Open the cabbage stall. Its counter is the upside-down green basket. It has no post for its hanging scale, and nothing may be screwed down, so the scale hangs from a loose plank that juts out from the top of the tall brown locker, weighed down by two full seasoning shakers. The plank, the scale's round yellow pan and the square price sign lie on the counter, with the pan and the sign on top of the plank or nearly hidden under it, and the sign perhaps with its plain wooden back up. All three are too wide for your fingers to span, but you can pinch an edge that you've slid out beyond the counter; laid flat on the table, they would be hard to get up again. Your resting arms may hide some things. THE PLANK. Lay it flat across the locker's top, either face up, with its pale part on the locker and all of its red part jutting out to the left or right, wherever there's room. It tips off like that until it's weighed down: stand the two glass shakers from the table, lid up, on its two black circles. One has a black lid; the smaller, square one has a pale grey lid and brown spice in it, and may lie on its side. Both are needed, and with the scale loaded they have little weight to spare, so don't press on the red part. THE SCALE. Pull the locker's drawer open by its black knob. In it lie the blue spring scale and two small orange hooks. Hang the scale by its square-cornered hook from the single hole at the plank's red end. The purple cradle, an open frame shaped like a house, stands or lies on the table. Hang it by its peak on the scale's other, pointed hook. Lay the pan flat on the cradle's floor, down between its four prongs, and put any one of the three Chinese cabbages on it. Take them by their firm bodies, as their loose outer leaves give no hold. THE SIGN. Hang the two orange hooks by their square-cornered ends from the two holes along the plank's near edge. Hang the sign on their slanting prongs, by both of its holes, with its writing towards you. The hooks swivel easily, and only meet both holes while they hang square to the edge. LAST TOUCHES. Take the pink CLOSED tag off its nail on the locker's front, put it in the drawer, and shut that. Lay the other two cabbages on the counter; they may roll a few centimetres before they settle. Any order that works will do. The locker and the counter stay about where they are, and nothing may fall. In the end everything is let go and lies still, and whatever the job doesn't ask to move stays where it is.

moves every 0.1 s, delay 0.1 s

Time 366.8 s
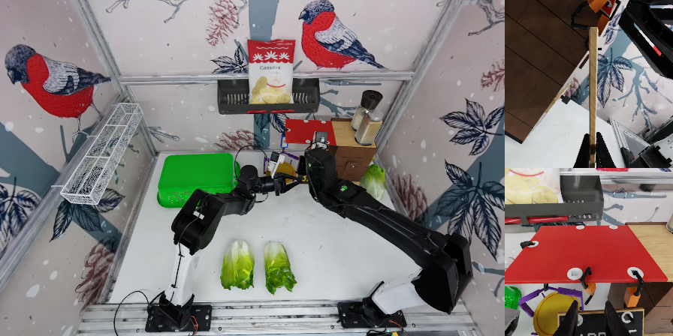C549 R548641390511524596599500488026 L539667379599492508501440420004

L501495504
L501495504
L501495503
L500496503
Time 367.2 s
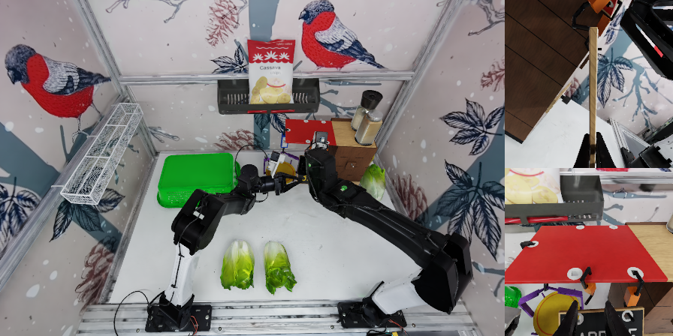C549 R548641390511524596599500488026 L539667380599492508502440420004

L500496502
L499496502
L499497501
L499497501
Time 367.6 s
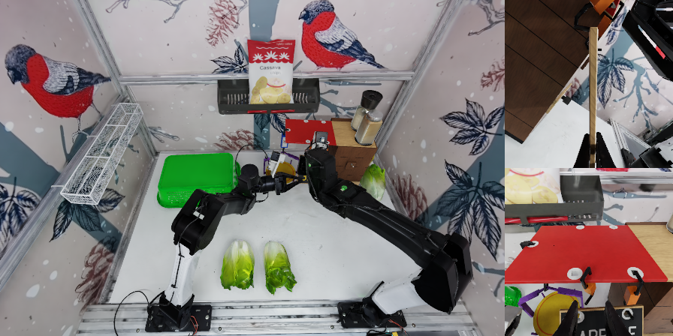C549 R548641390511524596599500488026 L539667380599493509503439421004

L499497501
L500497501
L500497501
L500497500
L500497500
L500497500
L500498500
L500497500
L500498500
L500497499
L500497499
R500500501 L500497499
R499499501 L499496498
R499500504 L499496498
R499500507501499500500 L499496498
R500502510 L499496497
R500501512 L499496497
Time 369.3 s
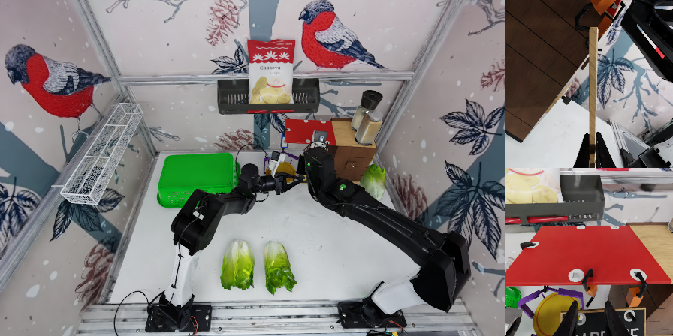C549 R548641392512525596599500488026 L539666380599493509503438421004

R499500512 L499496497
R498499511 L499496496
R498497508501497501500 L498496497
R498497507501498501500 L498496497
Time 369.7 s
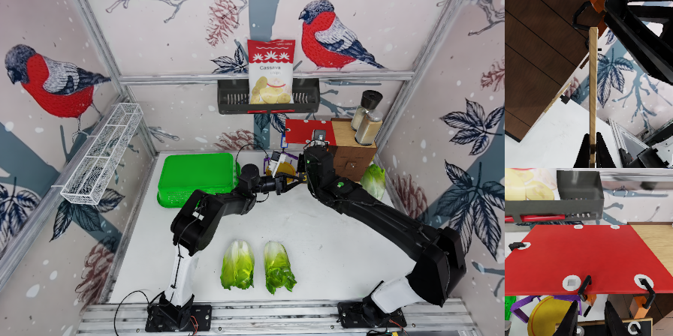C549 R548643395513525596599499487026 L540666379599493509503438422004

R498497507 L498495498
R498499508 L498496498
R499500509 L499496499
R499499507 L499496499
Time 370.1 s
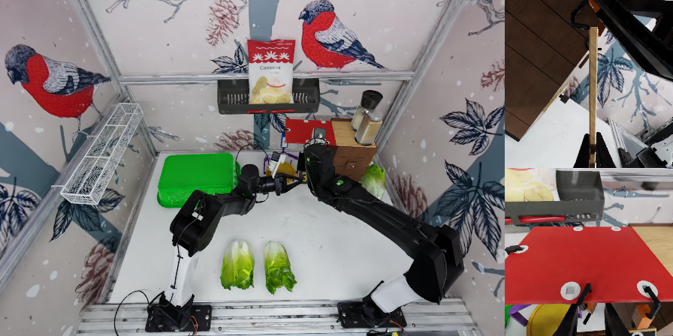C549 R549643397513525596599499487026 L539666379599493509503438422004

R498497504 L499496500
R497496502502498501500 L499496499
R497496502502498501500 L499496499
R497496502 L499496500
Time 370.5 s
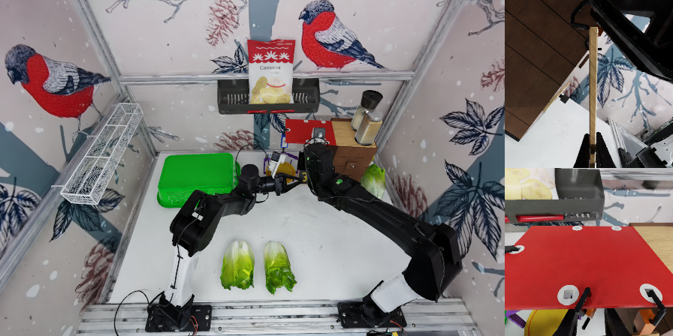C549 R549643397512525596599499487026 L539666378599493509503438422004

R497497502 L499496500
R498498501 L500496500
L500496500
L500496500
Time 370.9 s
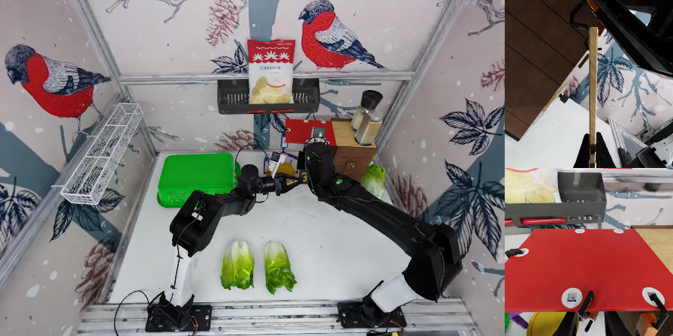C549 R548642398511524596599500489026 L539666378599493508503438422004

L500496500
L499497501
L499497501
L500498501
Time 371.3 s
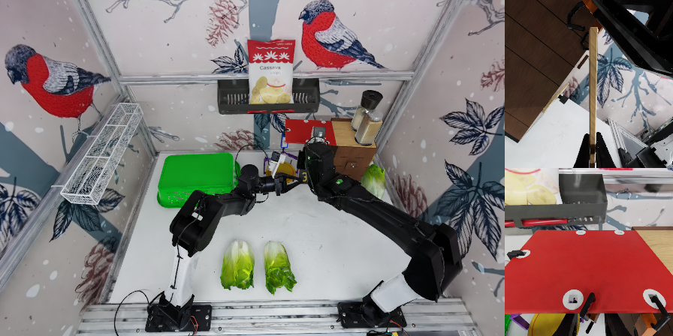C549 R548642398511524597599500489026 L539665378599493508502439421004

hold
hold
hold
R501501500499500500474
R501501500499500500474
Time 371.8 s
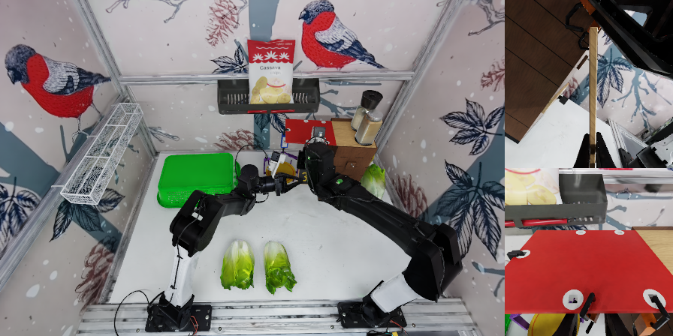C549 R548642398511524597599500489013 L539665378599493508502439421004

R500501500499500500489
R500501499499500500489
R500501499500500500489
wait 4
R500501499
R500502499499500500490
R500501499
R500500499
R498500499
R495499498
R494499499
R493499499
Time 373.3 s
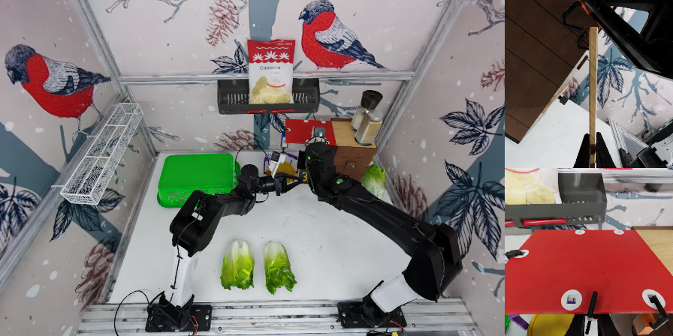C549 R548642398510524596599500489013 L539665378599492508502439421004

R491499499
R492499501
R492499501
R493499502
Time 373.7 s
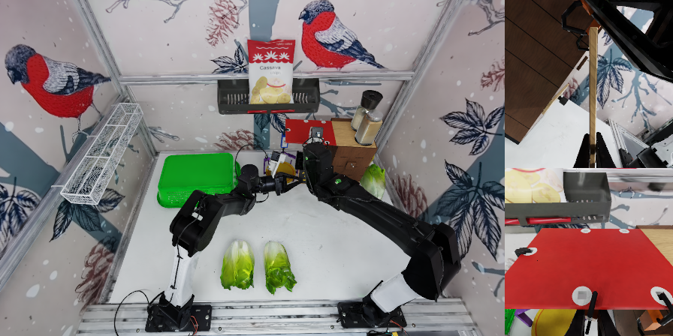C549 R546642397510525596600500490013 L539665378599492508502439421004

R494499501
R496499501
R498499501
R498499501
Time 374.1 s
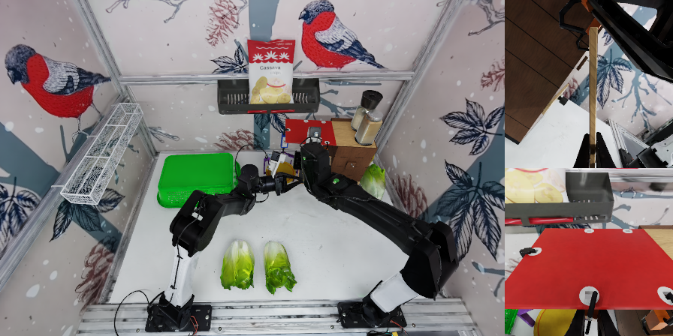C549 R545642397510525596600500490012 L539665378599492508502439421004

R498499501
hold
hold
hold
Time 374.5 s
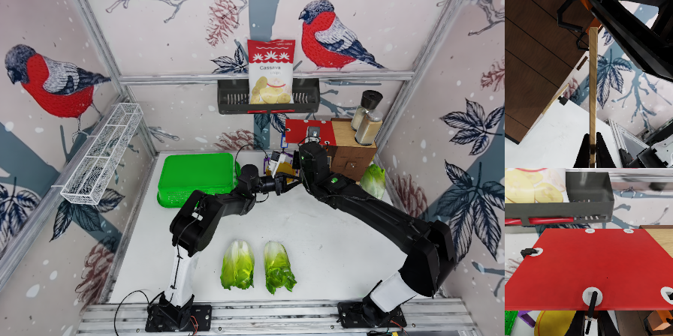C549 R544642397511525596599500489012 L539665378599492508502439421004

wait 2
R500500501
R499500501
R499501501
R499502501501499501490
R499502501
R499503501
R499505501
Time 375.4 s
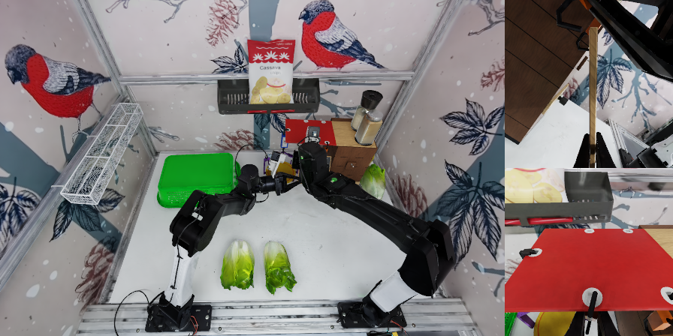C549 R544642398511525596599500488012 L539665378599492508502439421004

R499506501
R499507500
R499508500
R500509500
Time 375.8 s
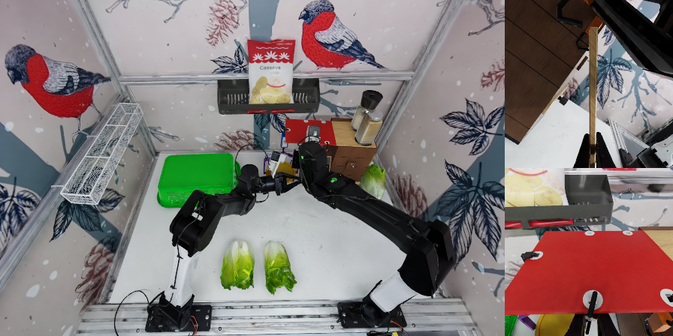C549 R544642398511524596599501488012 L539665378599492508502439421004

R500509500
R500509500
R500506500
R500503500
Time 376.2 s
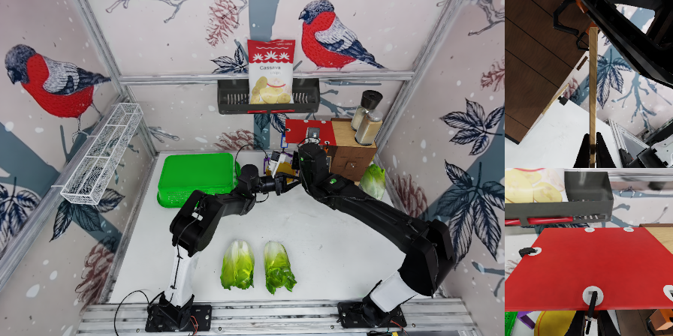C549 R544643398511524596599501488012 L539665378599492508502439421004

R500502500
R500502500
hold
R499502499
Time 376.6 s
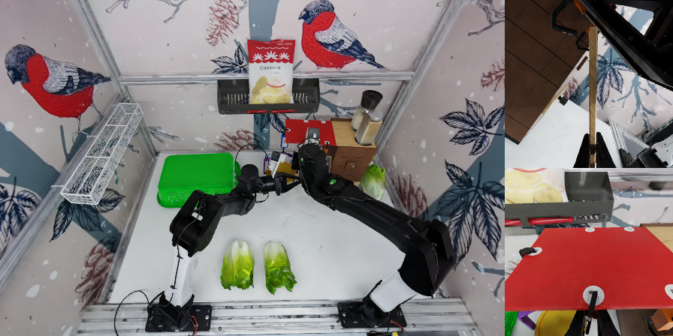C549 R544644398511523597599501489012 L539665378599492508502439421004

hold
hold
hold
hold
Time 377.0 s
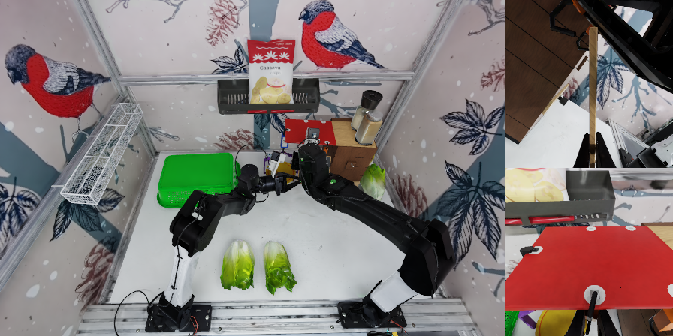C549 R544644398510524597599501489012 L539665378599492508502439421004

R501500499499500499517
R501500499499500499517
R501500499499500499514
R501498500
R501497500
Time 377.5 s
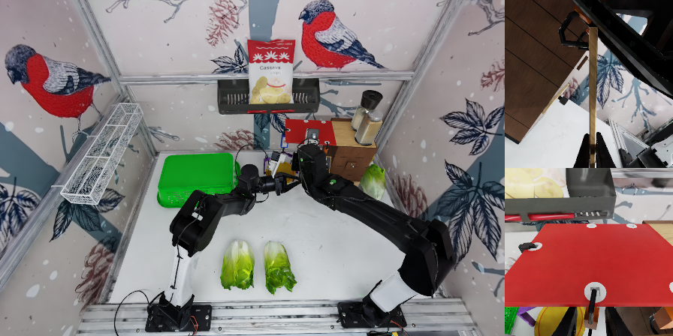C549 R544645398510525596599500490028 L539665378599493509502439421004

R500497500
R500497500
R500497500
R501497500
R501497500
R501496500
R500496499
R500495498
R501493497
R501492494
R501491490500501500500
R501490488
R500489486
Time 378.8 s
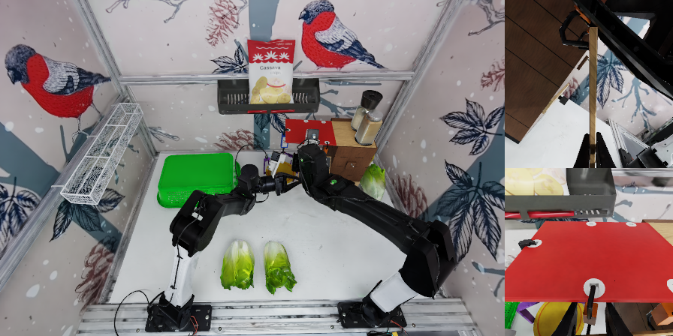C549 R543645396510527596600498491028 L539665378599493509502439421004

R502488485502502501500
R503489484502503502500
R503491481501503502500
R503494478501503501500
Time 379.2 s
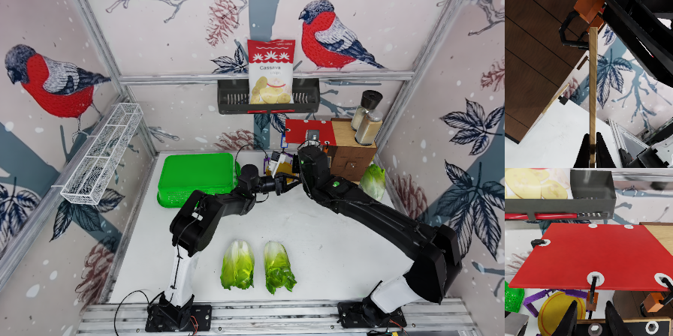C549 R543641392509526596600499491028 L539665378599492509502439421004

R507496475500503501500
R510498475500503500500
R512499478500503500500
R511499482500503500500
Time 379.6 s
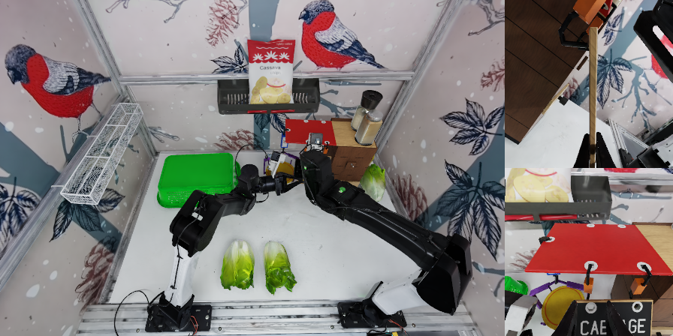C549 R544639385509525596600498491028 L539665378599492509502439421004

R508501486
R507502488
R506503489
R506502489
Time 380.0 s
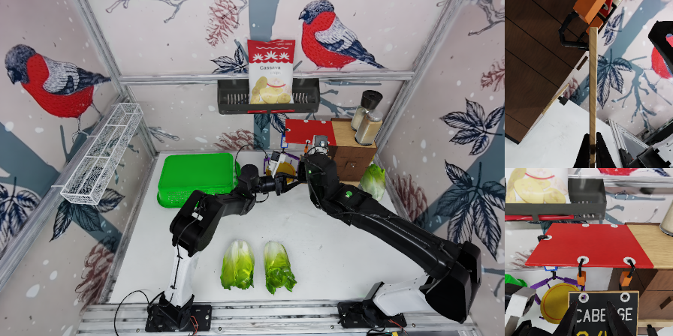C549 R546638381510526596600498491028 L539665378599492509502439421004

R506501489
R506501490
R505502493
R504503495
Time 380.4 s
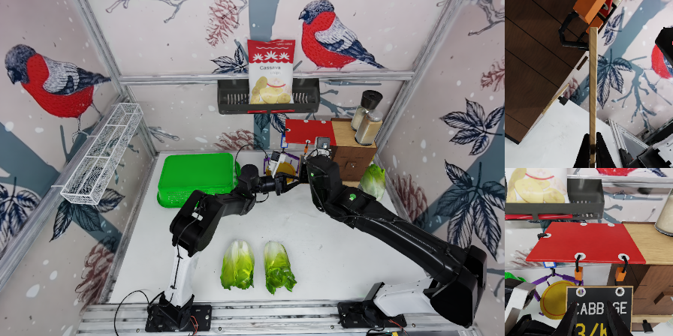C549 R547637379510525596600498491028 L539665378599492509502439421004

R503504497
R503504497
R503504497
R503504497
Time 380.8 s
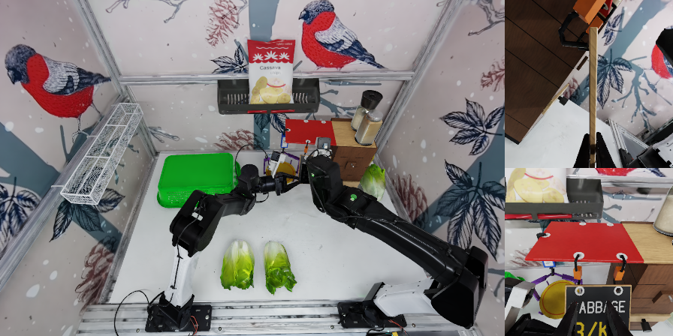C549 R547638379510526596599498490028 L539665378599492509502439421004

R502502498
hold
hold
hold
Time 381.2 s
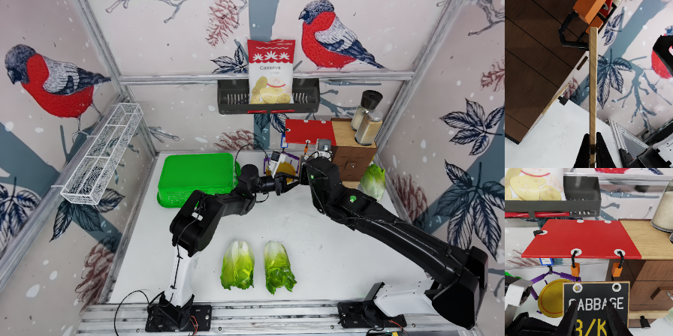C549 R548638378512526596599498488028 L539665378599492509502439421004

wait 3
L498500500
L497500501
L497500501
L497500500
L497500500
L496500500
L496500500
L495500500
L495500499499500500496
L495500499
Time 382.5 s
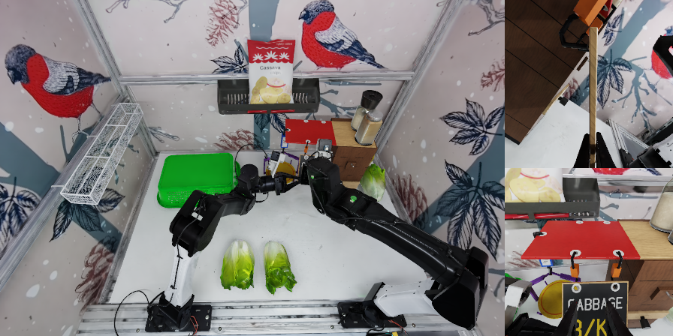C549 R548638378512525596599499488028 L539665379599492509502439420004

L495501499
L495501499
L495501499
L496501498
L496501498
L498501497
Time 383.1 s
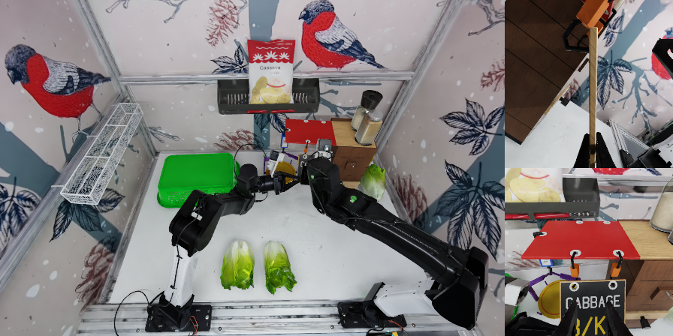C549 R548638378512525596599499488028 L538665379599492510503439421004

L499501498
hold
hold
hold
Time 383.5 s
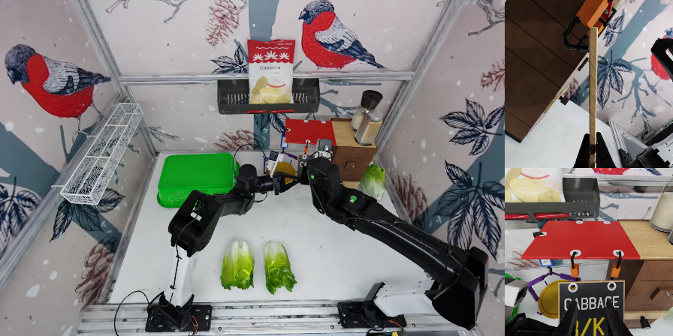C549 R548638378512525596599499488028 L538665379599492509502439421004

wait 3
L500501501
hold
L500501502
L500502502
L500502502
L501502503
L501502503
L501503504
L502503504
L502504505
L503504506
L504505507
L504506507
L505506508
L505508509
L505509508
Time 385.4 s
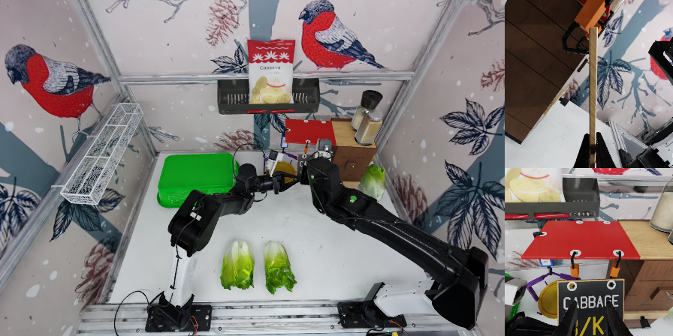C549 R548638378512525596599499488028 L538663379599491509502440420004

L504511508
L504513507
L504513507
L504514507
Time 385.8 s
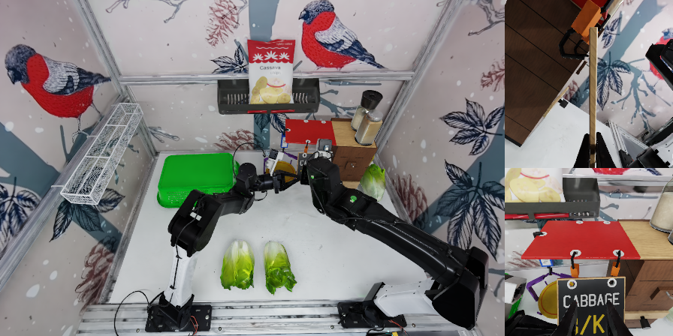C549 R548638378512525596599499488028 L538664380599491508502440420004

L503512506
L502507504
L501501502
L500502501
